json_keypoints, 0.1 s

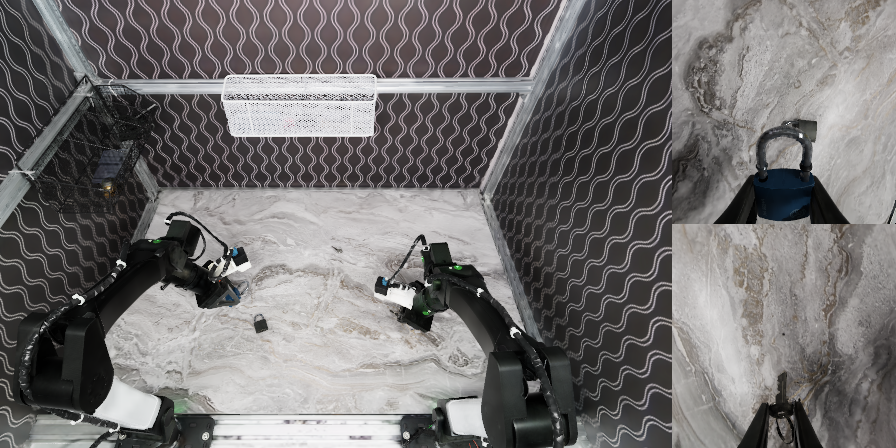R 244 -227 85, 13 35 -93, 93 -38 -1, 18. L 283 190 116, 8 -51 -86, -87 -45 19, 37. Camera -121 -66 892, 63 0 -78, 0 -100 0
{"right": {"points": [227.9, -268.1, 196.1, 226.3, -219.5, 84.8, 261.3, -233.7, 84.5]}, "left": {"points": [273.2, 251.0, 218.7, 258.0, 176.8, 121.3, 307.8, 202.7, 110.6]}}

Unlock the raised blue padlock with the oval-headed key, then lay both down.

{"right": {"points": [238.6, -290.0, 176.9, 228.9, -279.6, 57.3, 247.7, -286.5, 56.9]}, "left": {"points": [297.3, 252.9, 198.8, 294.1, 222.7, 82.2, 309.5, 235.3, 80.3]}}
